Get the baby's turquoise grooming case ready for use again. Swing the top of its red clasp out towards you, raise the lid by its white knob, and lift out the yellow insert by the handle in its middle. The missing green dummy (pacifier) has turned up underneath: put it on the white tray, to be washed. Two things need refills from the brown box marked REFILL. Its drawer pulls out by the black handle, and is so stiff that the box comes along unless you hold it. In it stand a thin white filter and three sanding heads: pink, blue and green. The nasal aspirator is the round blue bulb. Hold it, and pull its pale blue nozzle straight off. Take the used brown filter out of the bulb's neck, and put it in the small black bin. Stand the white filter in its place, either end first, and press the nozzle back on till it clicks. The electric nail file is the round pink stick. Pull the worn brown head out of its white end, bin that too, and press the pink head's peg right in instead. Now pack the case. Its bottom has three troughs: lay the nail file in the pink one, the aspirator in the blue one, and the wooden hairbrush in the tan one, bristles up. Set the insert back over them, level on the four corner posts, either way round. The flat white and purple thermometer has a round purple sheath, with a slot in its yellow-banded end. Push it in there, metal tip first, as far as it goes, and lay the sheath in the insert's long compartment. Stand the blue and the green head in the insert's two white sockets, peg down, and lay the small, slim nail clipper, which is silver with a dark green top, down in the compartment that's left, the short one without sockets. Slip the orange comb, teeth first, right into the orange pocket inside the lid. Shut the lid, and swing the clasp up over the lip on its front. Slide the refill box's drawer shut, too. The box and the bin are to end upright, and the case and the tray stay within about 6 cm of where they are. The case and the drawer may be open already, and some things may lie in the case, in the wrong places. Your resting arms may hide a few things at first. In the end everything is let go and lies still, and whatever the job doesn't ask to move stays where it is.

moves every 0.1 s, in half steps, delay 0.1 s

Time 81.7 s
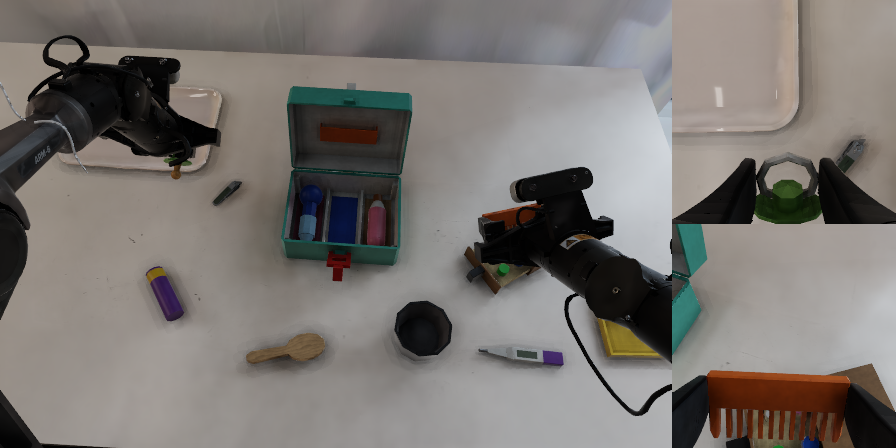C560 R557638333487566574598495521079 L439647369503592539600500493034

R454488532516504501490 L458518537
R446486538517506502490 L459522546
R435484544520506503490 L452526556499500498490
R454488535516506501490 L461524542
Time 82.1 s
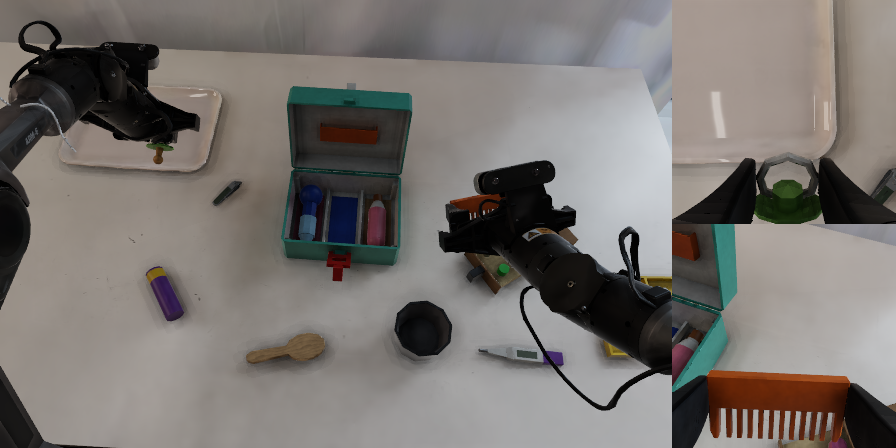C560 R547636338486560579598496520079 L431647376503592540600500492034

R454488535517508500490 L465526544
R445486536518510501490 L468528551
R436484541521512502490 L464528562498502501490
R454488532517510502490 L471526544
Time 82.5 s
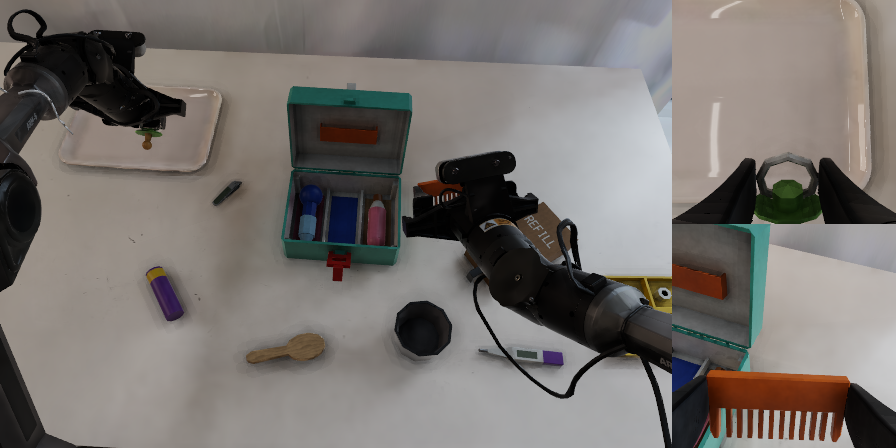C560 R536634343487552584598496518079 L424649385503591541600500493034

R455488534517512502490 L480544530
R449488536518516504490 L487560520
R438484541521520504490 L490574520
R456488531517516502490 L492558516
